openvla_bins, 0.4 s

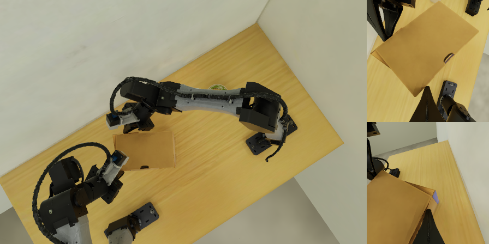R -189 30 804, -61 61 50, -52 -79 32, 0. L -194 161 746, 39 -14 91, 77 59 -24, 0. Camera 949, 0 -12 -99

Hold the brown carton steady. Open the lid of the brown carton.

128 128 128 128 128 128 0 129 134 125 129 128 128 0
